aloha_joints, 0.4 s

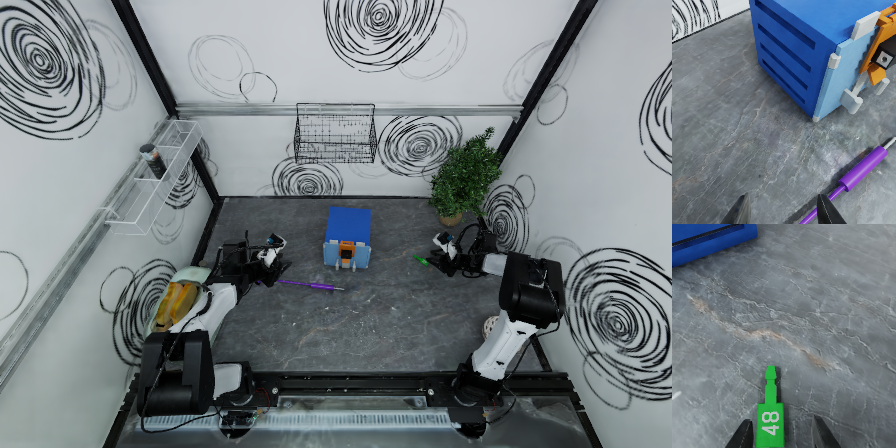R joints -18 110 57 -7 -50 -54, 418 -300 45, 53 63 -57, 76 -65 0, 36. L joints 1 74 38 -6 35 28, 343 215 138, 61 -54 -58, -66 -75 0, 38. Camera -126 52 888, 64 0 -77, 0 -100 1
[0.025, 1.289, 0.655, -0.112, 0.607, 0.483, 0.40, -0.318, 1.926, 0.990, -0.117, -0.871, -0.935, 0.38]

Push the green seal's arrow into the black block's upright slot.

[0.025, 1.289, 0.656, -0.112, 0.607, 0.483, 0.40, -0.320, 1.934, 0.985, -0.113, -0.914, -0.959, 0.38]
